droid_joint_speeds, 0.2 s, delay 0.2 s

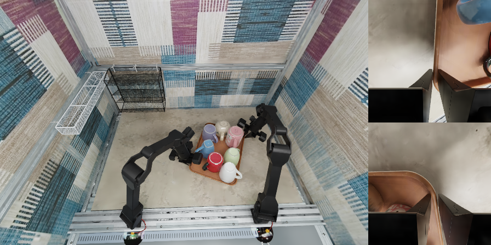R joints -12 132 114 -76 -20 18, 434 -336 65, 1 35 -94, -51 -80 -30, 7. L joints -38 112 83 -58 20 -17, 257 26 65, -18 -30 -94, -34 -87 35, 5. Camera -121 43 897, 64 0 -77, -2 -100 -2

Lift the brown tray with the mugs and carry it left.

[0.00, 0.00, -0.01, 0.01, 0.00, 0.01, 1.00, 0.00, 0.00, 0.00, 0.00, 0.00, 0.00, 1.00]
